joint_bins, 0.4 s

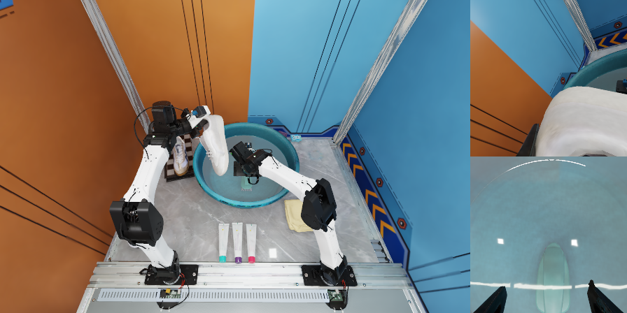R joints 43 122 113 -54 19 39, 413 10 131, 52 3 -85, 0 -100 -4, 80. L joints -2 96 100 -15 48 45, 477 167 395, 63 -76 -16, -69 -44 -58, 17. Camera -124 57 882, 64 1 -77, 1 -100 0

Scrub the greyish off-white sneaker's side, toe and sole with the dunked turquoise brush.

128 129 128 128 128 128 212 129 128 127 129 130 128 0
